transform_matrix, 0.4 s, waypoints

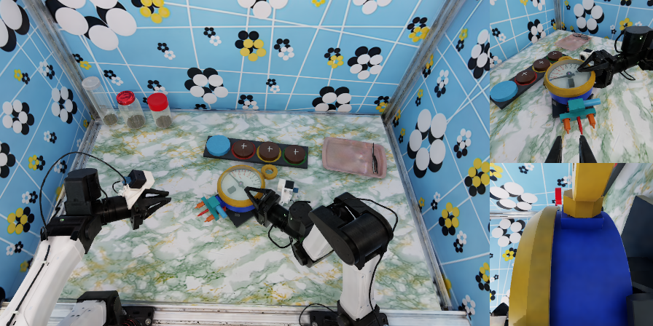R 327 -41 94, 62 78 -8, -6 -6 -100, 58. L 254 172 215, 44 -84 -33, -89 -46 0, 15. Camera -93 -31 884, 56 1 -83, 2 -100 1
right matrix: 0.785 -0.056 0.617 0.327 -0.620 -0.056 0.783 -0.041 -0.009 -0.997 -0.079 0.094; gripper: 0.058
left matrix: 0.155 -0.886 0.437 0.254 -0.291 -0.463 -0.837 0.172 0.944 0.003 -0.329 0.215; gripper: 0.015

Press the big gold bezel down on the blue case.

right matrix: 0.787 -0.058 0.615 0.326 -0.617 -0.057 0.785 -0.041 -0.011 -0.997 -0.081 0.128; gripper: 0.017
